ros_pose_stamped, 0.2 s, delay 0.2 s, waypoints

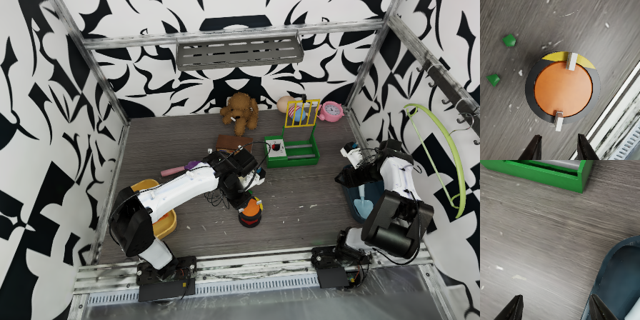R 250 -352 131, 38 34 -86, 34 -92 -21, 54. L 172 33 156, 0 -24 -97, -85 -52 12, 28. Camera -181 50 940, 56 -3 -83, -8 -100 -2
right_pose: {position: {x: 0.2495, y: -0.3523, z: 0.1305}, orientation: {x: -0.953, y: -0.144, z: -0.223, w: 0.143}}
right_gripper: {position: 0.0538}
left_pose: {position: {x: 0.1719, y: 0.0326, z: 0.1565}, orientation: {x: 0.869, y: -0.480, z: 0.061, w: 0.105}}
left_gripper: {position: 0.0275}

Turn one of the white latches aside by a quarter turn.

right_pose: {position: {x: 0.2589, y: -0.4163, z: 0.1249}, orientation: {x: -0.986, y: -0.011, z: -0.156, w: 0.058}}
right_gripper: {position: 0.0505}
left_pose: {position: {x: 0.1661, y: 0.0391, z: 0.1458}, orientation: {x: 0.820, y: -0.572, z: -0.003, w: -0.002}}
left_gripper: {position: 0.0220}
